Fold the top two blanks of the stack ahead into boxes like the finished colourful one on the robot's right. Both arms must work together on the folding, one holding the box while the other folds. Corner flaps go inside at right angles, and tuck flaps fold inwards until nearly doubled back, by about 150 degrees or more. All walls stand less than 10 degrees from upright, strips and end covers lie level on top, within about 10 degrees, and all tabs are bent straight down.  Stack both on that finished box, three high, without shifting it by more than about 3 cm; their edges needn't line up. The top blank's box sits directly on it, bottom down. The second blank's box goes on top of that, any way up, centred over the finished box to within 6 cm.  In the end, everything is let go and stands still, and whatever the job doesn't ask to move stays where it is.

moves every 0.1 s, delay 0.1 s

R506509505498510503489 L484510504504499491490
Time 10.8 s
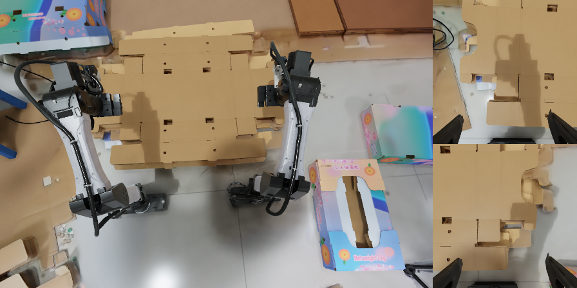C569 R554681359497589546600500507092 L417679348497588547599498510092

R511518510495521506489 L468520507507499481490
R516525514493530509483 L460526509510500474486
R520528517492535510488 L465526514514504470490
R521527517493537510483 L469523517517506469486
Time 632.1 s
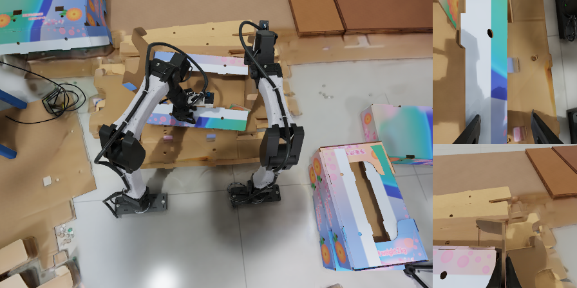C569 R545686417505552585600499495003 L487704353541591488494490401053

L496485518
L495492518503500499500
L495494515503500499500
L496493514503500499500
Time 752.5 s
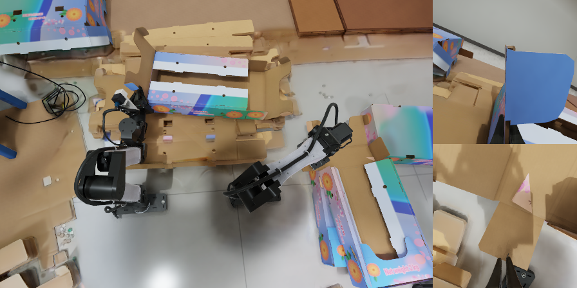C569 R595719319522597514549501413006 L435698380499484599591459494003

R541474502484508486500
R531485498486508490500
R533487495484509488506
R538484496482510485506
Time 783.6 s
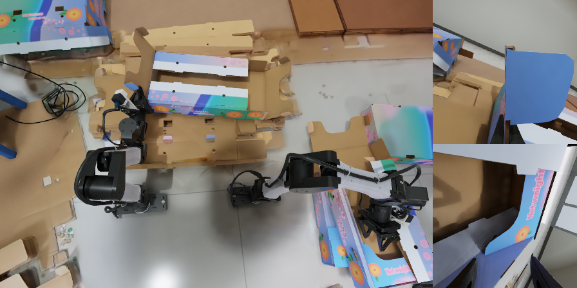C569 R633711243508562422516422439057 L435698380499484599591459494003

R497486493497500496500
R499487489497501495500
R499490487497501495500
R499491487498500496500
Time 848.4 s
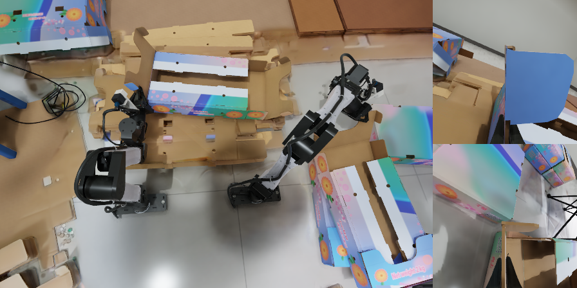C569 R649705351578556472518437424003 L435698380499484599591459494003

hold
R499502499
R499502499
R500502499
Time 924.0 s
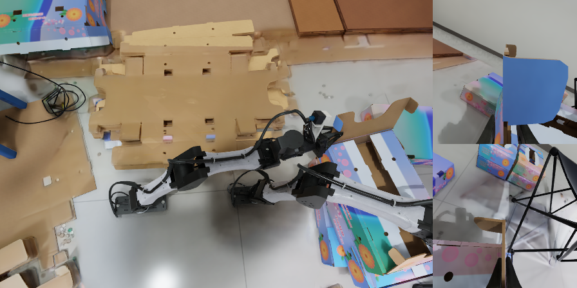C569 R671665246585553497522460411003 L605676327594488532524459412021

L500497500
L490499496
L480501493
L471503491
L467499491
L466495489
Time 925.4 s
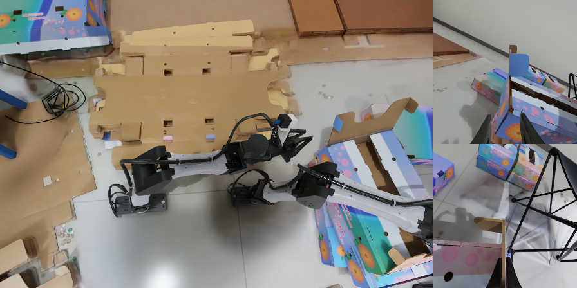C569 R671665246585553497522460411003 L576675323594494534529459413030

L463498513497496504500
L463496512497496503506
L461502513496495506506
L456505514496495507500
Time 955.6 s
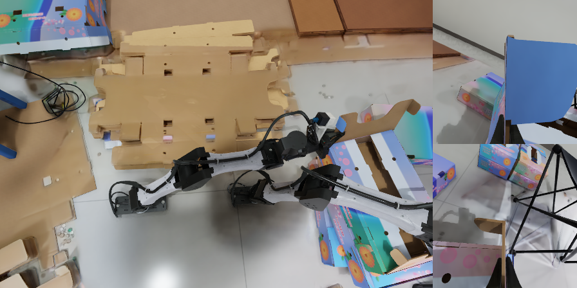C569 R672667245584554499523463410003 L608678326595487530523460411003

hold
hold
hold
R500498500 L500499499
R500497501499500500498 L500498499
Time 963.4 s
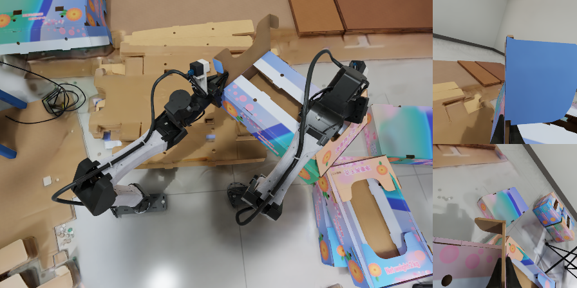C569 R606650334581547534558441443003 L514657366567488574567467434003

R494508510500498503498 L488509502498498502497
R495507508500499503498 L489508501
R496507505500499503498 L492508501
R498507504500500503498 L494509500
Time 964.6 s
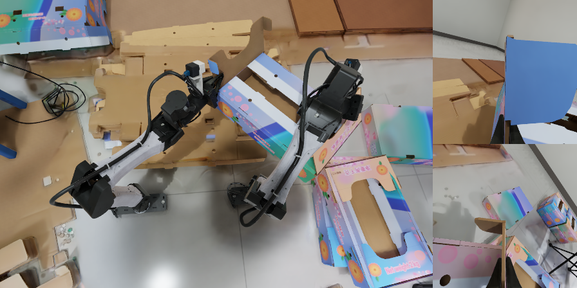C569 R604652337579550535560443445003 L511660367565491575569467436003

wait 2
R491501512500498500498 L489500503501498500497
R481502524500495500498 L477500506501495500497
R476502531501494500498 L470500509501494500497
R475500530501495499498 L469500509501494500497
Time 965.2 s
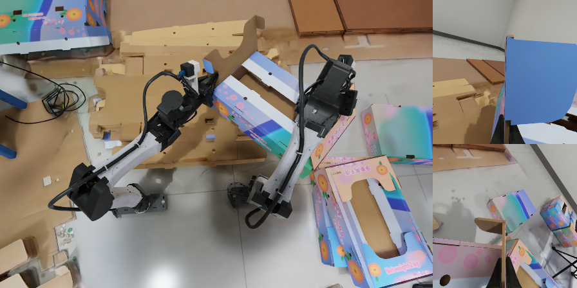C569 R600653343577550539563443447003 L505661369562491578572467439003

R475499528500495499498 L471500508501494500497
R475500528500495499498 L472502508501495500497
R475500528500495499498 L472502508501495501497
R474501529500495499498 L472502509501495501497
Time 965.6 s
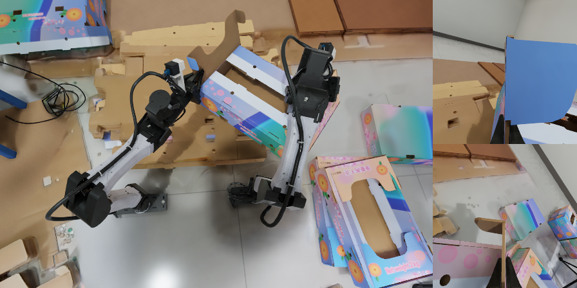C569 R590654355573550546568444453003 L493662372555491583577467446003

R474500528500495498498 L473502509501495501497
R474501528500495498498 L473503508501495501497
R475501528500495498498 L474504508501495500497
R475501529500495499498 L474504509501495500497
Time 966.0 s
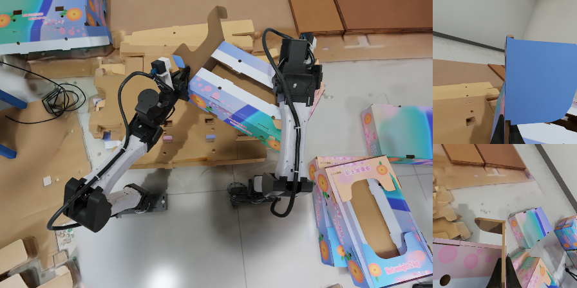C569 R581655366569550552572444459003 L482663375548491587582468452003

R475502529500495499498 L475505509501495500497
R474504529500495498498 L475506509501495500497
R474506529500495498498 L475508509501495500497
R474507530501495498498 L474507509502494500497
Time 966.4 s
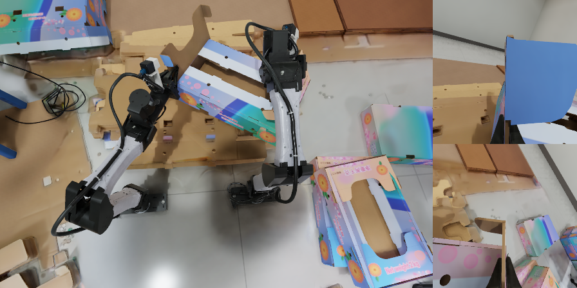C569 R571658376566550556574443464003 L473666379541491591585468458003

R474508530501494499498 L475509508501494500497
R475510530500494499498 L476510508501494500497
R475511530500494499498 L477511507501494501497
R475512531501494499498 L477513507501494501497
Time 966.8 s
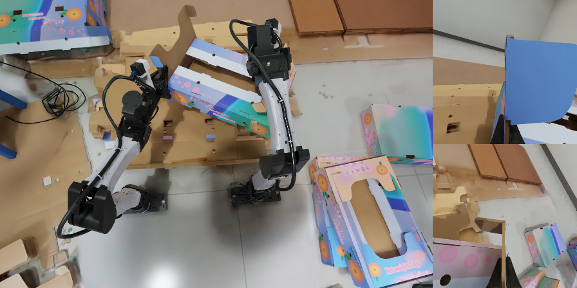C569 R561662387561550561577443470003 L463670381534491594588468465003

R476514531501494498498 L478514507501494501497
R476515530500493498498 L479516507501494500497
R477519530499494497498 L481520506500494500497
R478522530498494497498 L483524507499494501497
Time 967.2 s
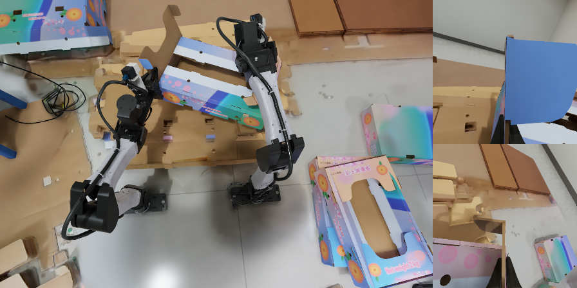C569 R551665397554549568580445476003 L454673382525489596591469473003

R478525530497494497498 L483524506498494501497
R478526529497493497498 L484525506498494501497
R477525529498493497498 L484524504499493501497
R477525528498493497498 L484525504499493501497
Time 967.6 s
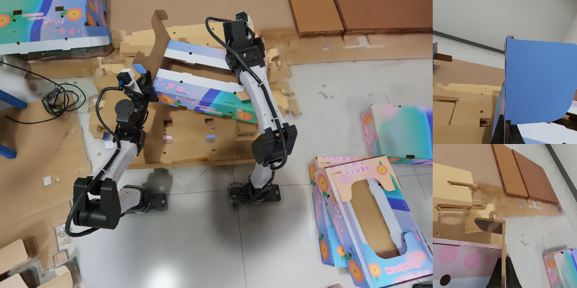C569 R542671407548549573582445484003 L447679383516489598593469481003

R478526525497494497498 L485525504498494501497
R481525522497495497498 L487522504498495501497
R485520519498496497498 L490518503499496500497
R492512513499497497498 L494511503
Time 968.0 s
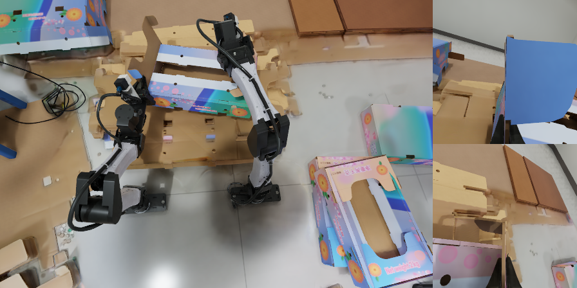C569 R534678415542550576583444491003 L441686383508490599595470489003

R494509510499498497498 L496509503500498500497
R495509510499498497498 L497508503
R494510511499498497498 L496509503499498500497
R495510510499498497498 L497509503
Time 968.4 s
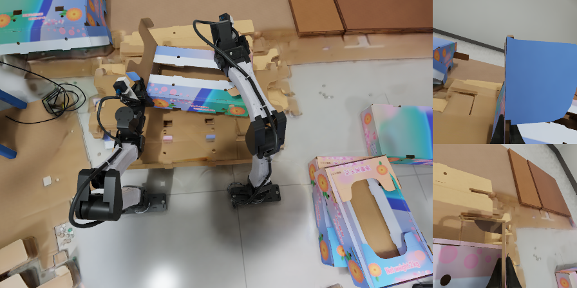C569 R530681417540550577583444493003 L439688383505489599595470492003

R496507509 L498507503500499500497
R497505508500499498498 L498507503500499500497
R497506508 L498508503
R496506509500498498498 L497507503500499501497
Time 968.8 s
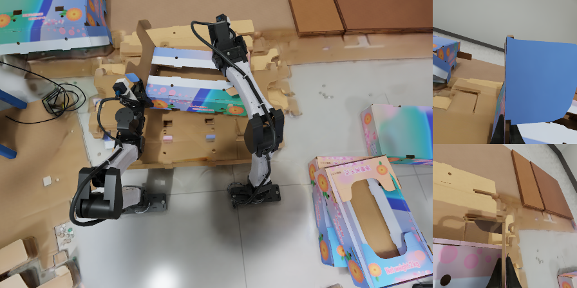C569 R528683419538550578583444495003 L437690383503490599595470494003

R497505508 L499506503
R500503506 L500505503
R501503504499500497498 L502505503
R502502504499500497498 L502504503
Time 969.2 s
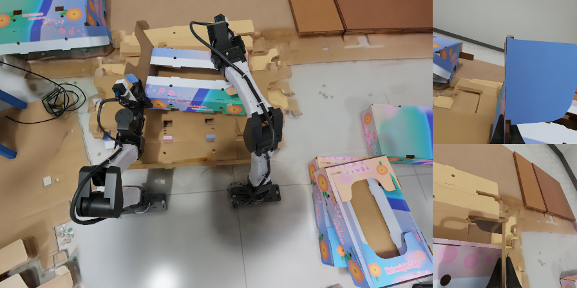C569 R527684420537550579583445496003 L436691382501489599595470496003

R502502504499500497498 L502504503
R502501504 L502503503
R502501503 L502502503
R503500501 L502501502
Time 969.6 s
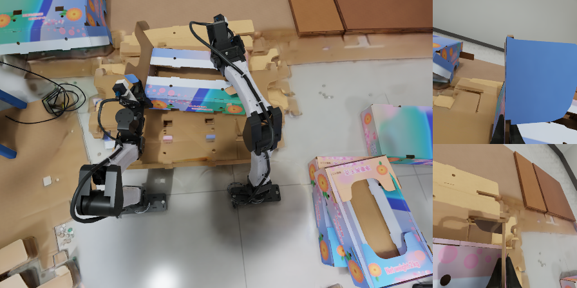C569 R526684421537550578583444497003 L436692383501490599595470496003

R503498500 L502499501
R503498500 L502499501
R502498500 L502498500
L502499500
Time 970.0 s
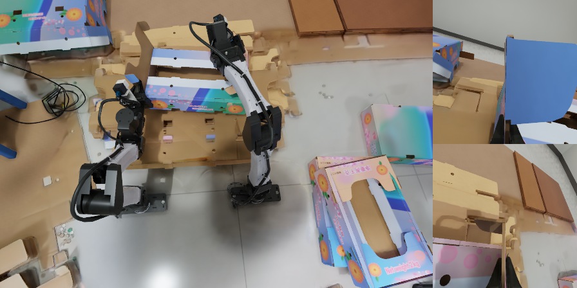C569 R527684421538550578582443497003 L436692383501490599595470496003

L502498500
L502498500
L502498500
L502498500
L501498500
R499502500 L501502500
R499505499501500500498 L501505500
R499508499 L501510500501500499497
R500514498 L501515499
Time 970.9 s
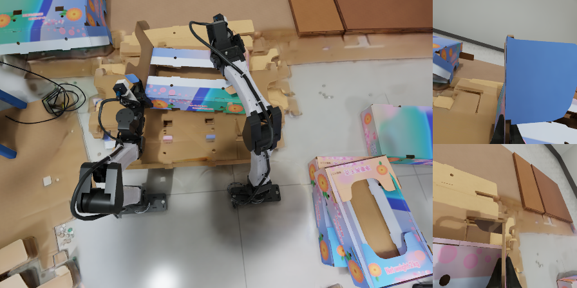C569 R527684422538549579581442497003 L436692383501489599596471496003

R502516495500501500498 L501519498
R503515494 L500517498
R503509493 L500513498
R503504493 L501511498500501499498
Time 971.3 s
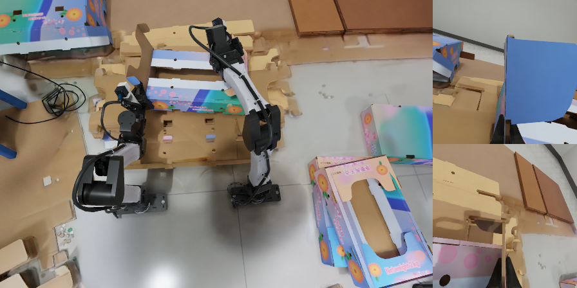C569 R526689423538549579581442497003 L436696384501488599596471496003

R503503493 L501510498
R503503492502502501498 L501511498
R503503492 L501510498
R503501491 L501510497
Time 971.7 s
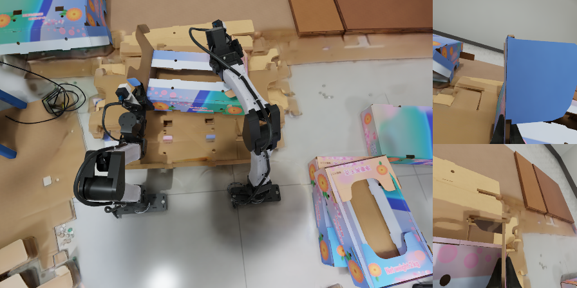C569 R526691423538548579581441497003 L436697384501487599596471495003

R503501492 L501511498
R503501492 L501511498499501498497
R503501492 L501511498
R503501493 L501510498
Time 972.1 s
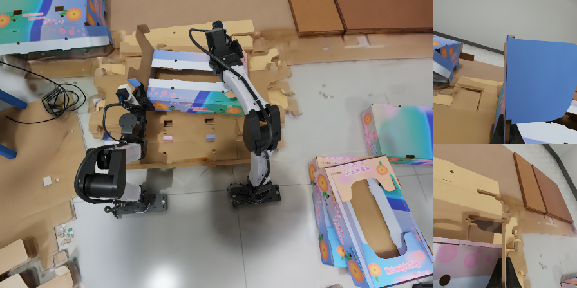C569 R526691423538547579581441496003 L436698384501485599596471495003

R503501493 L501509498
R503501493 L501509498
R502501494 L501509498497501499498
R500501496 L500509499497500499497
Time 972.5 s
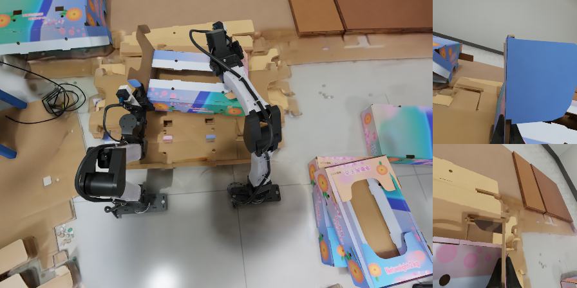C569 R527691422539547579581441495003 L436698383502485599596471494003

R499500497 L499508499
L499507499
L499507499
L499507500
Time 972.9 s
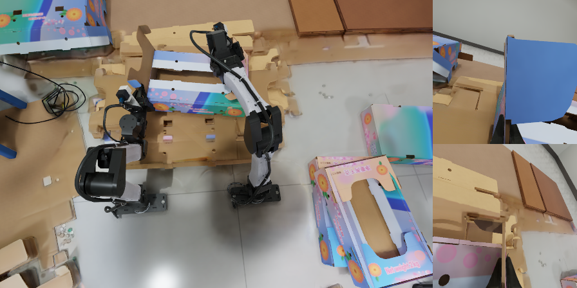C569 R527691421539547579581441494003 L436698383502485599595470494003

L499506500
L499506499
L499506500
L499506500
L500505500
L500505500
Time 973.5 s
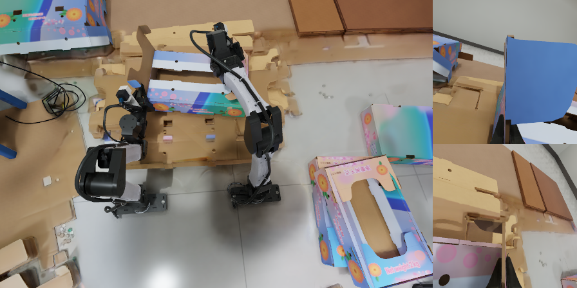C569 R527691421539547579581442494003 L436699383502485599595470494003

L500504499
L499503499
L499503499
L500503500
L500502500
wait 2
R500503501
R500504501
R500504501
R500504501
R500503501500500499514
R500503501500500499509
R501503501500500499505
hold
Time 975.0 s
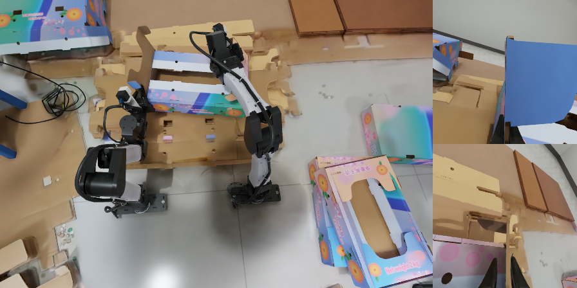C569 R527692420538548579581442496012 L436699383501486599595470494003

R502499501
R502499501
hold
R502500501500501500516
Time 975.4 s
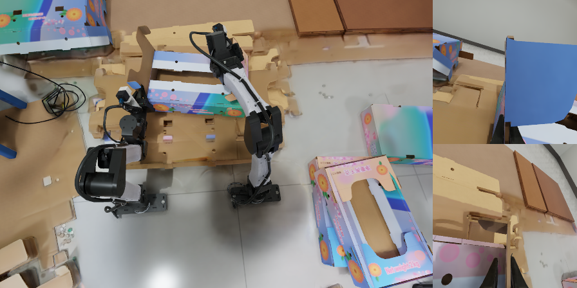C569 R527692421538547579581442496011 L436699383501486599595470494003

R502500500500501500516
R502500500500501500509
hold
hold
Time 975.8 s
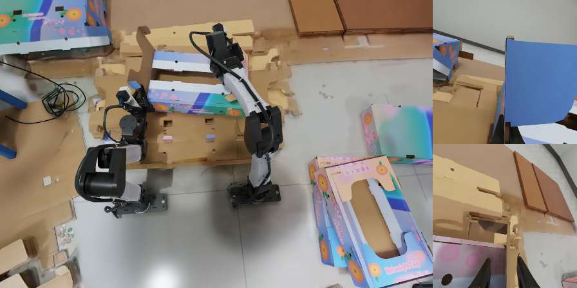C569 R527692421538547579581442496027 L436699383501486599595470494003

hold
R493487482
R484475463
R485452456
R492431458507501503500
R515428463509505505500
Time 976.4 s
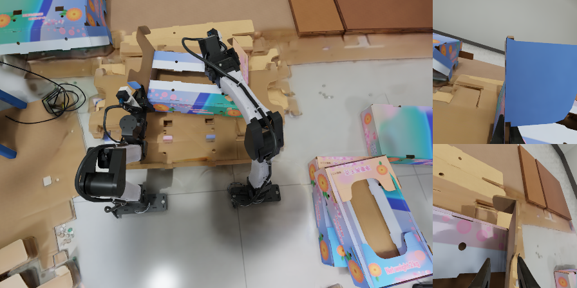C569 R523688410539551576579439501027 L436699383501486599595470494003

R530433464510509507500
R537453467509510508493
R538469473509511508493
R540482475506512507500
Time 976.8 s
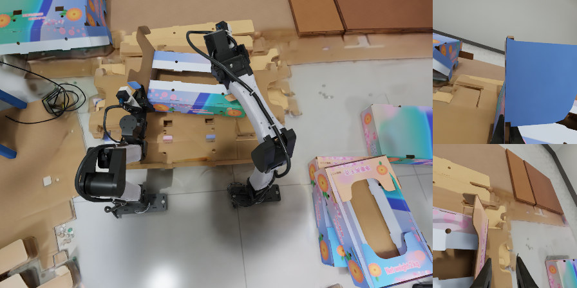C569 R530670398541548578582443491023 L436699383501486599595470494003

R529496481502509504500
R528499482502508504500
R531500479501508504500
R538496475502510505500
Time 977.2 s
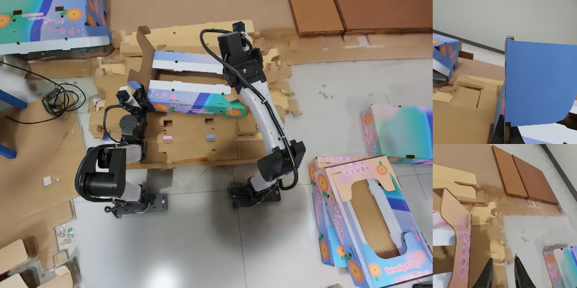C569 R541667392547547575583447481021 L436699383502486599595470494003

R528494479503507505500
R527495480503507506492
R529499479502507506492
R534500476501508506500
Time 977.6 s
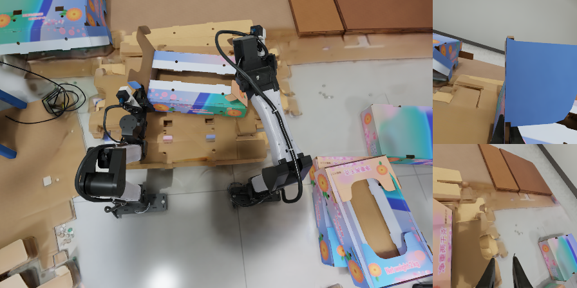C569 R552664385552546572582451471016 L436699383502486599595470494003

R524500481501506505500
R523500480501506506500
R525504478501506506500
R530505473501508507500
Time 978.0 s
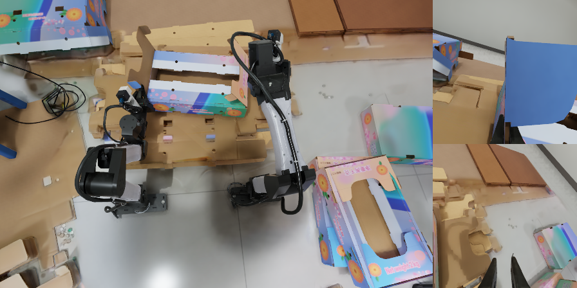C569 R562663378557547567581455462014 L436699383502486599595470494003

R521503479501505506500
R518504477502505506495
R519509474501506506495
R523511469501507506500
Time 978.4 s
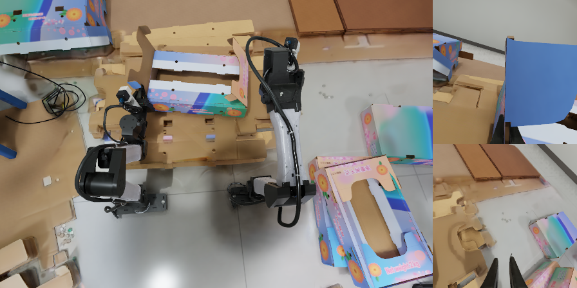C569 R571663369561548563579460454009 L436699383502486599595470494003

R516508477501505505500
R515509476502505506500
R517512474501506507500
R521514468501508507500
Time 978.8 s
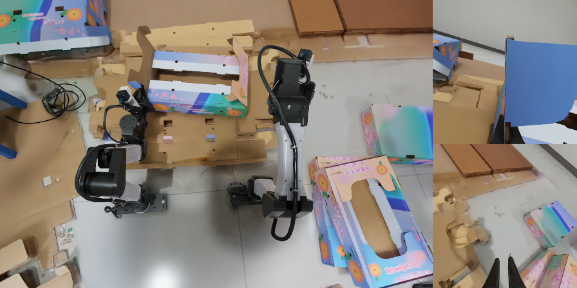C569 R579664360564549559576465446008 L436699383502486599595470494003

R514510477501505506500
R514510477501504506500
R517513475501505506500
R520514470500506507500
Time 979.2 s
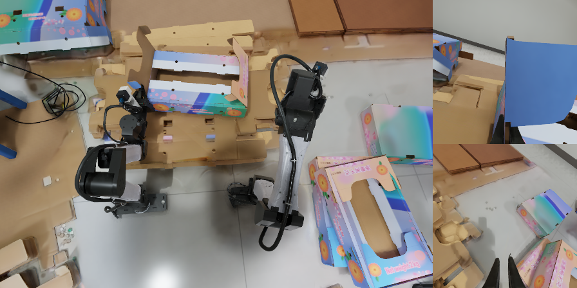C569 R586666349568551553572470437008 L436699383502486599595470494003

R512510480500502505500
R511510481500501506500
R514514478500502506500
R519515473500503507500
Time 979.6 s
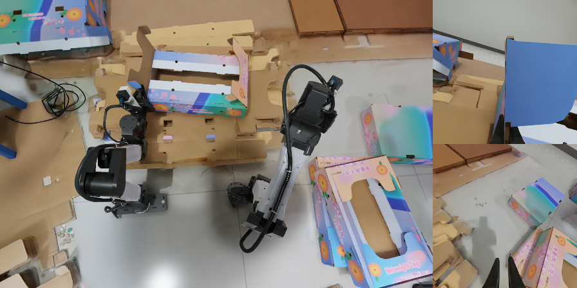C569 R594668339571552547566475429008 L436699383502486599595470494003

R511511483500500505500
R510509485501499505500
R513510482502500506500
R519512476502502506500
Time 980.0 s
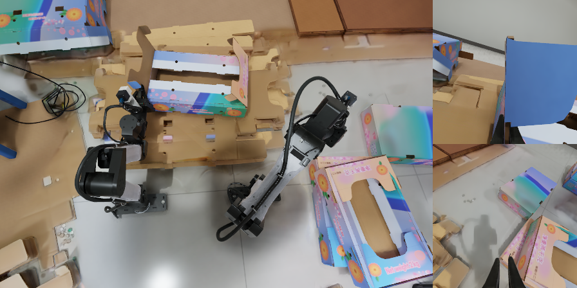C569 R600670328573555540559479422008 L436699383502486599595470494003

R512509487502498505500
R511508489503497505500
R515509485503498505500
R520511479503501505500
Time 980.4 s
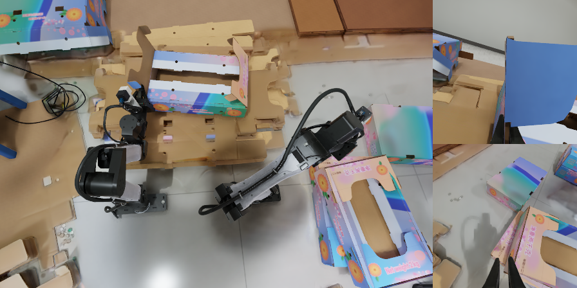C569 R606672318574557534551483416008 L436699383502486599595470494003

R515511489502498505500
R516515490503498506492
R519518486504500506492
R523521480504503506500
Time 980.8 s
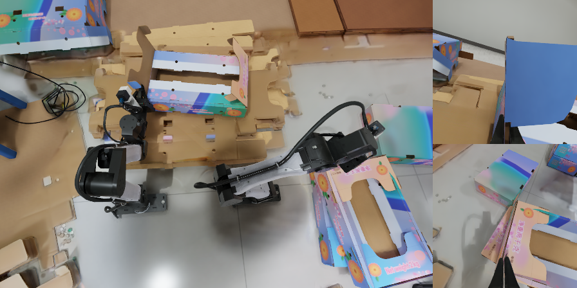C569 R612675309575560529545487412000 L436699383502486599595470494003

R517518488503501505500
R516520488504501506500
R517523485504503506500
R520526480505506506500
